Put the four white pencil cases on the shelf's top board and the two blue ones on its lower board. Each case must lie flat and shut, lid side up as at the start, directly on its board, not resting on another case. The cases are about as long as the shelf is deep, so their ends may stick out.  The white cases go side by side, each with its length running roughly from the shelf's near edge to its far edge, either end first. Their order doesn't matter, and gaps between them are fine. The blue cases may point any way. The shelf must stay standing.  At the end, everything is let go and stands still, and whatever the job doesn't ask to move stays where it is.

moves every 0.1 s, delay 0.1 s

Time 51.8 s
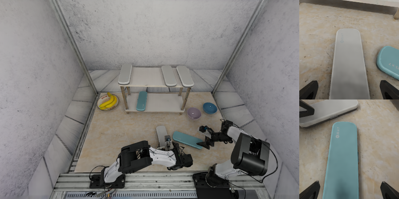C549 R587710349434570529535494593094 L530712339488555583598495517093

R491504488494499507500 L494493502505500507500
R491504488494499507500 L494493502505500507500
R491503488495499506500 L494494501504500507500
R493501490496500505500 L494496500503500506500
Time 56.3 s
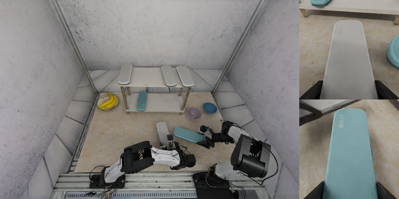C549 R585706346430567526536503593075 L530706340483550585598501519075

R501498502
R501499501
L500502500
hold
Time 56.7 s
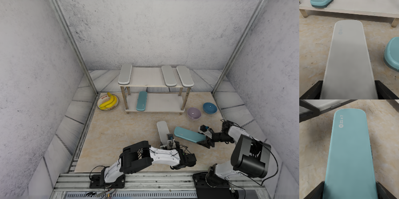C549 R585705346430567526536502593075 L531705340483550585598500519075

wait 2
R496496508500502499490 L497491504
R492493515500504499490 L495480508
R490491521500507498490 L491466512501501501490
R492491524500509498490 L488457515502502501490
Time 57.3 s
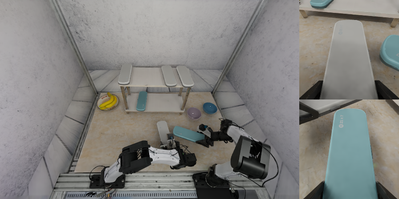C549 R582703348431567526537502593075 L530702340485551585598500518075

R493492525500511498490 L486454517
R494492526500511499490 L485456517502502503490
R494492527501512499490 L484459517503502504490
R494491528501512499490 L485458517503502505490
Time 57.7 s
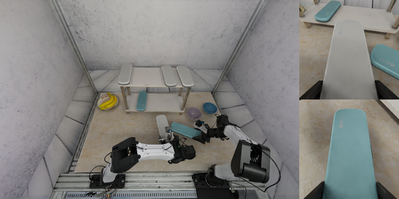C549 R578701354434568530544503590075 L527687344487550585599498516075

R497493524502510498490 L488467514503502504490
R497492525502510498490 L489464514504502503490
R497491526502511499490 L488462514505502503490
R495489528503511499490 L487456516506501503490
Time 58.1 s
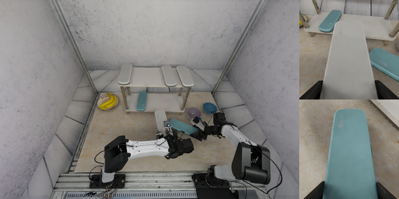C549 R575700358436570533550505586075 L524677347488549586599500513075

R497490525504510499490 L489461514506501502490
R497489526505510498490 L488459514506501502490
R496489528505511498490 L486459515506501502490
R493487531505512499490 L486453517507501502490
